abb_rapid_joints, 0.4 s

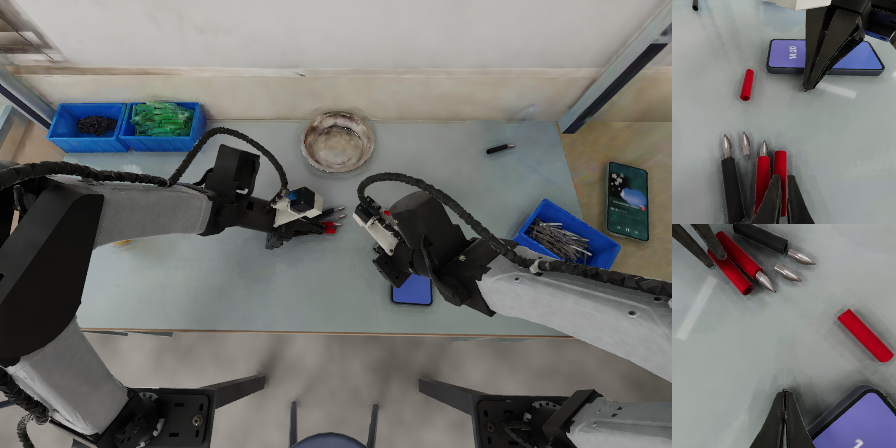R joints 38 99 42 -1 -5 -8, 284 -67 15, 36 40 -84, 74 -67 0, 4. L joints -20 118 55 1 56 57, 320 50 23, -3 -87 -50, -100 2 1, 7. Camera 96 2 602, 37 2 -93, 2 -100 -2
T_ROB_R: MoveAbsJ [38.5,98.6,41.9,-1.1,-5.1,-8.1], vmax, fine, tool0;
T_ROB_R: g_MoveTo 3.5;
T_ROB_L: MoveAbsJ [-19.5,117.8,55.2,0.5,55.6,56.6], vmax, fine, tool0;
T_ROB_L: g_MoveTo 7.0;

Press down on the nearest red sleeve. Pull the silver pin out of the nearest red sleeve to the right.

T_ROB_R: MoveAbsJ [38.2,98.5,41.8,0.2,-5.8,-8.3], vmax, fine, tool0;
T_ROB_R: g_MoveTo 0.7;
T_ROB_L: g_MoveTo 6.1;
